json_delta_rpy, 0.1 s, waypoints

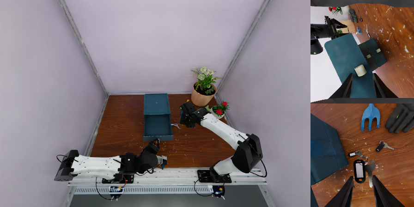R 318 -146 148, 42 5 -91, -31 -93 -19, 36. L 156 67 180, 84 -41 -36, -15 47 -87, 46. Camera -115 65 867, 65 0 -76, 0 -100 -1

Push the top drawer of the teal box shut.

{"right": {"position": {"x": 39.9, "y": -20.1, "z": -60.0}, "rotation": {"roll": -5.1, "pitch": -1.1, "yaw": -1.1}, "grip": 0.37}, "left": {"position": {"x": 50.0, "y": -10.2, "z": 0.0}, "rotation": {"roll": -0.5, "pitch": -0.4, "yaw": -3.5}, "grip": 0.51}}
